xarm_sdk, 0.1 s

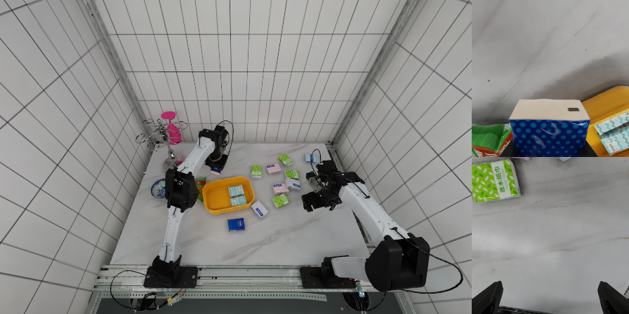R 248 -285 141, 16 0 -99, 24 -97 4, 93. L 463 146 118, 13 -2 -99, -31 -95 -2, 45. Camera -120 48 890, 65 1 -76, 0 -100 -1
right.set_servo_cartesian([248.0, -285.2, 141.4, 177.7, -8.8, 14.4])
right.set_gripper_position(850)
left.set_servo_cartesian([462.5, 146.3, 117.9, -178.8, -7.4, -18.0])
left.set_gripper_position(410)

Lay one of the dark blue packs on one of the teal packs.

right.set_servo_cartesian([247.9, -285.4, 141.5, 177.7, -8.8, 14.4])
left.set_servo_cartesian([422.6, 103.4, 145.2, -176.7, -5.4, -45.6])
left.set_gripper_position(374)
